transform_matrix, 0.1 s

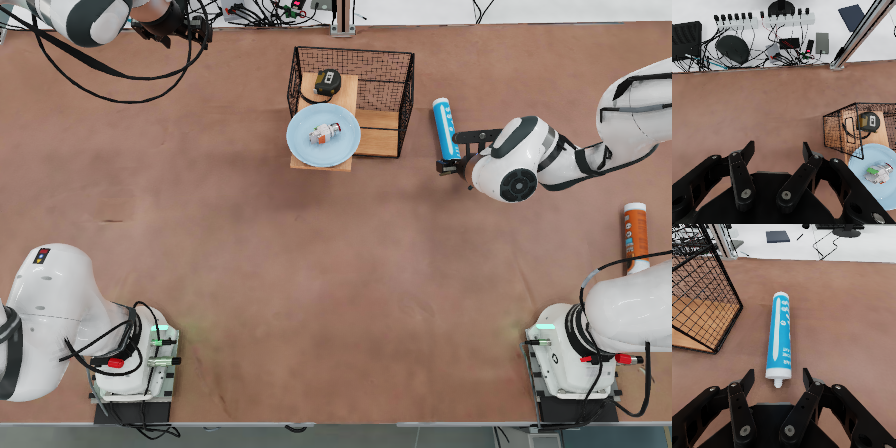R 457 -301 55, 61 5 -79, 9 -100 1, 78. L 584 352 355, 34 -3 -94, -8 -100 0, 80. Camera -89 22 1038, 35 1 -94, -1 -100 -1
right matrix: 0.788 0.093 0.609 0.457 0.080 -0.996 0.049 -0.301 0.611 0.010 -0.792 0.055; gripper: 0.078
left matrix: 0.937 -0.085 0.339 0.584 -0.079 -0.996 -0.032 0.352 0.341 0.003 -0.940 0.355; gripper: 0.080

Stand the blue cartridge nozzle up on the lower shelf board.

right matrix: 0.789 0.079 0.610 0.477 0.070 -0.997 0.039 -0.301 0.611 0.012 -0.792 0.027
